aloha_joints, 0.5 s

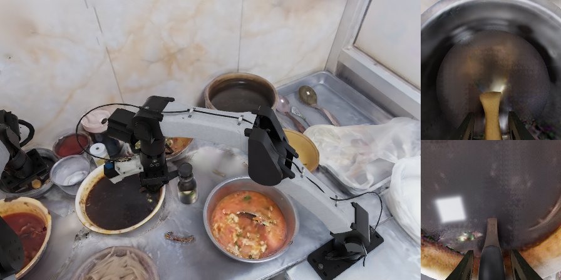R joints 41 143 138 -77 -5 -34, 376 3 67, 3 15 -99, 97 -25 -1, 43. L joints -8 150 142 -64 -5 -20, 570 284 44, 31 5 -95, 23 -97 3, 40. Camera -74 84 710, 58 -34 -74, -50 -87 0
[-0.132, 2.614, 2.480, -1.125, -0.091, -0.351, 0.43, 0.717, 2.499, 2.403, -1.347, -0.093, -0.592, 0.47]

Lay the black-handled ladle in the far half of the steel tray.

[-0.132, 2.614, 2.480, -1.125, -0.092, -0.353, 0.00, 0.717, 2.499, 2.402, -1.346, -0.093, -0.592, 0.00]
